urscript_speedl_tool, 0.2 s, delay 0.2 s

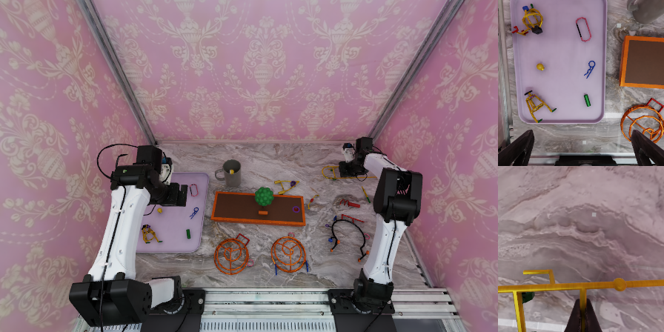R 439 842 638, -4 90 43, 100 1 7, 5. L -261 643 377, 0 95 32, 100 1 -1, 94. Camera 882, 0 78 63, 100 0 0

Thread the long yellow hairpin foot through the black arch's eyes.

speedl(in_tool([0.009, -0.015, 0.001, 0.03, 0.02, 0.01]), a=5) # right
rq_move(255) # right
speedl(in_tool([0.010, 0.008, -0.004, -0.02, 0.04, 0.05]), a=5) # left
rq_move(0) # left
